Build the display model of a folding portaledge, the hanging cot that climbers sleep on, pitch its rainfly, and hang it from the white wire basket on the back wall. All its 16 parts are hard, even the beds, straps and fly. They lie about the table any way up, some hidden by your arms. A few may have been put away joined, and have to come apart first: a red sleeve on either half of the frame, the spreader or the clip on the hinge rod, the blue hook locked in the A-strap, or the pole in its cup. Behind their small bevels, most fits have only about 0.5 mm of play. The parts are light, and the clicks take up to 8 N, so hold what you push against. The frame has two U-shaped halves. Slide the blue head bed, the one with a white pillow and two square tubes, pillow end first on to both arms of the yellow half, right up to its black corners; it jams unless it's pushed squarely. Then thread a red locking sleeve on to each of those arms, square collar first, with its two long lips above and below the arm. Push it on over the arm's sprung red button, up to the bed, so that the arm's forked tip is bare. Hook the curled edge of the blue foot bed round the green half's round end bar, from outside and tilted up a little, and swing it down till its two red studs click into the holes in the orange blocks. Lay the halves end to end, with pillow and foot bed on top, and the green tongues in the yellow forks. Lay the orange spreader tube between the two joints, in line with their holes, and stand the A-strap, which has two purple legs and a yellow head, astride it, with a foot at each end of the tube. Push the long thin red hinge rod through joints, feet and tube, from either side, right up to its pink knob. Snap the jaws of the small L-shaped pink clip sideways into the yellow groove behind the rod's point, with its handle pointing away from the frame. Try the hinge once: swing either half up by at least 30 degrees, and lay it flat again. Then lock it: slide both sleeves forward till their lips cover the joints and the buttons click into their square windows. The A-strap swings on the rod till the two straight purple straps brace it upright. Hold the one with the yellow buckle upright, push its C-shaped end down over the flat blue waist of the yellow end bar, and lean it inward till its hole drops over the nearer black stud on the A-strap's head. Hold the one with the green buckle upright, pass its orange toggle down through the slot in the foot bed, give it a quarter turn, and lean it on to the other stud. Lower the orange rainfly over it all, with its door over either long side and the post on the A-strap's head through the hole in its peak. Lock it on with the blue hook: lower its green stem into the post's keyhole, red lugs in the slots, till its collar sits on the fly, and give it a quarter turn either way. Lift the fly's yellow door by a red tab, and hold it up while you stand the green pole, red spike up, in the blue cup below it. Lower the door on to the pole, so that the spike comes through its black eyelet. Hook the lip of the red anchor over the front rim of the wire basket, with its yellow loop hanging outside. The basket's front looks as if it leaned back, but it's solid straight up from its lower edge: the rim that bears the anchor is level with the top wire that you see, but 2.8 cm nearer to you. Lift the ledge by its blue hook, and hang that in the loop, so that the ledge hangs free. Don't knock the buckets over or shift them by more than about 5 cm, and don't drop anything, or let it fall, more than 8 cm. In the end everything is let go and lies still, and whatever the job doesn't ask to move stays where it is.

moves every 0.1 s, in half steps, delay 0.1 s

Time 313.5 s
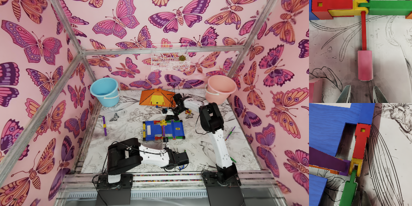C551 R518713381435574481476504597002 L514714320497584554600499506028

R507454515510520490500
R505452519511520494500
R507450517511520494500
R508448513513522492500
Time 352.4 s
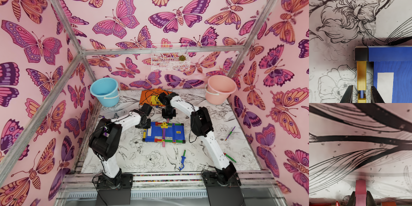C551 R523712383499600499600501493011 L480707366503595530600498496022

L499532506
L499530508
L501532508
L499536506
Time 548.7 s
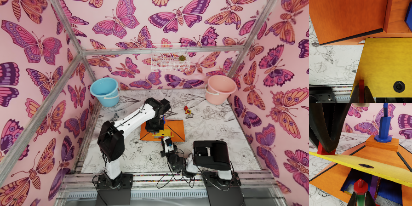C551 R510692333462511592592499538010 L498681340500600495600500498006

R502494502
R500494502
R500494502
R500494502
R500494502
R500494502
R500494502
R500494500
R500496500
R500496500
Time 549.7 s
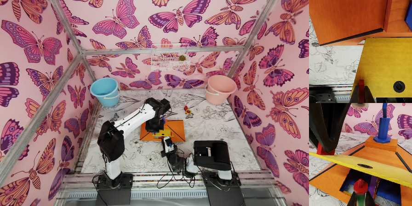C551 R510692333463511592593499538010 L498681340500600495600500498006

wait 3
R500500498503500504500
R501502496
R501508496
R504518497
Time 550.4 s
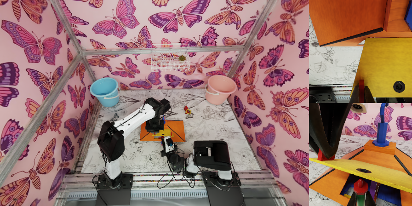C551 R510690333463508592593502537010 L499681340500600495600500498006

R502526498
R502528498501498494500
R502526498501498494500
R502522498501498494500
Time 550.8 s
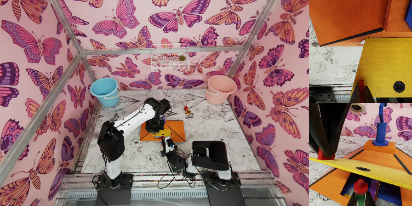C551 R510691333463507593593503537010 L499681340500600495600500498006

R502518498499498494500
R500518498499498494500
R500518498499498492500
R500518498499498494500
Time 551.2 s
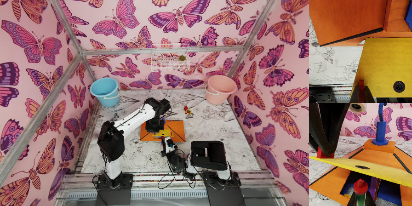C551 R510691333463507593593503537010 L499681340500600495600500498006

R500512498
R500512498
R500510498
R500510498499498494500
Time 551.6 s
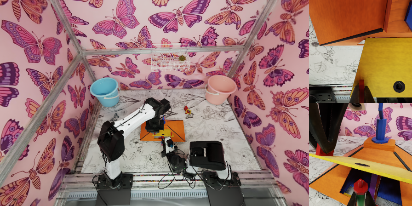C551 R510692333463507593593503537010 L499681340500600495600500498006

R500510498
R500510498
R500508500
R500506500
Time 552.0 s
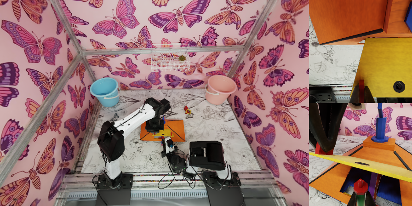C551 R511692333463507592593502537010 L499681340500600495600500498006

R500506500
R500506500
R500500500500500500500
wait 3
R500494502
R500490502
R501488504494500499500
R499488504489500496500
R499490504487500494500
R497490505485500497500
R497484505491502504500
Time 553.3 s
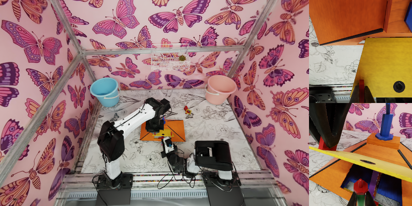C551 R510693333461514591592497540010 L499681340500600494600500498006

R495478507496504509500
R495476507498504513500 L496500501
R495474507500504514500 L496500503
R495474507500504514500 L496500503
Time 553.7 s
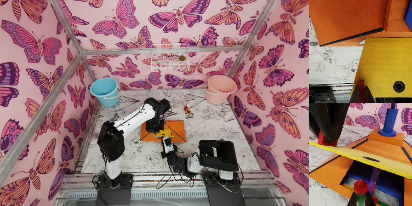C551 R510694332461518590592496540010 L499681339501600494600499498006

R495474507502504512500 L496500503
R495476507502502512500
R495476507502502512500
R497478507502502512500
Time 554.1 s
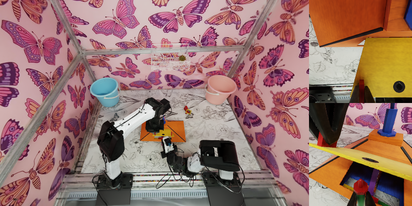C551 R510693333462519590592497540010 L499681340501600494600499498006

R497482505502502510500
R498488502503502508500
R498492500
R498494500
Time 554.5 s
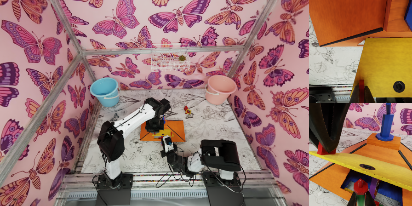C551 R510691333461517591592500539010 L499681340500600495600500498006

hold
R502504500
R504508499
R502508500
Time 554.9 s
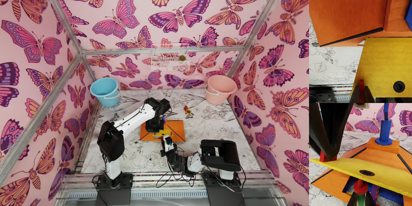C551 R509690333462515591592503538010 L498681340500600495600500498006

R502508498
R502510498
R502508498
R502508500
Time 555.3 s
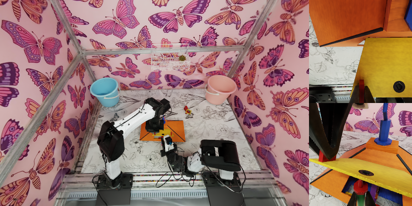C551 R509690334462515591592502538010 L498681340500600495600500498006

R502504500
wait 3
R501506496498498498500
R503508493
R503508493
R503508495
R503510495
R503512495
R503514495
R501514496
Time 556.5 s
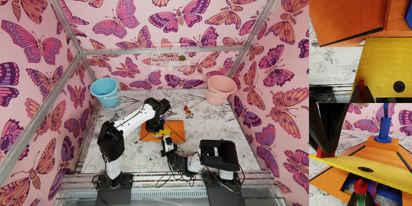C551 R510691333462516591592501538010 L499681340500600495600500498006

R501512496
R499510496
R499506496
R499506496
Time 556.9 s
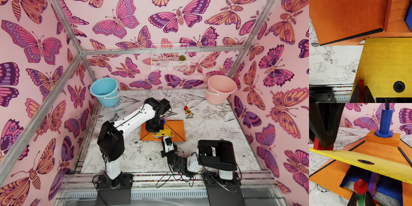C551 R510693333463517591592499538010 L499681340500600495600500498006

R499504496
hold
hold
R499498496
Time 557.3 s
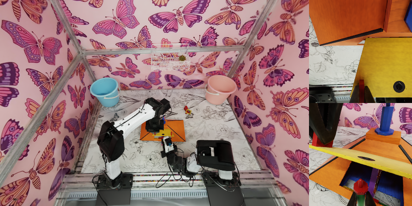C551 R510694333463517591592499538010 L499681340500600495600500498006

R499498496
hold
hold
hold
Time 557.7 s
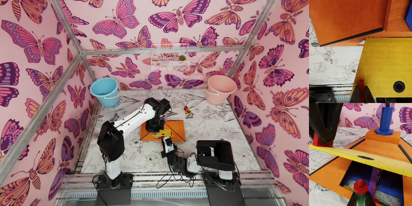C551 R510694333462516591592500538010 L499681340500600495600500498006

hold
R498502498
R498506498
R498510498
R498512500
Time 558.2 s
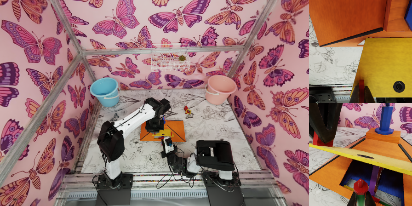C551 R510695333462516591592501538010 L499681340500600495600500498006

R498506500
R500504500
hold
hold
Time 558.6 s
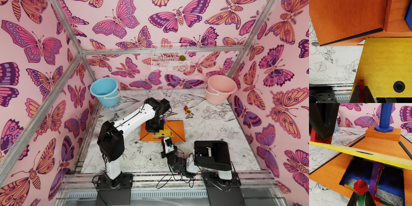C551 R510695333462516591592502538010 L498681339500600494600500498006

R500504500
hold
R500504500
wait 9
R500502500500500498517
R500500500500500500517
R498498500500500502510
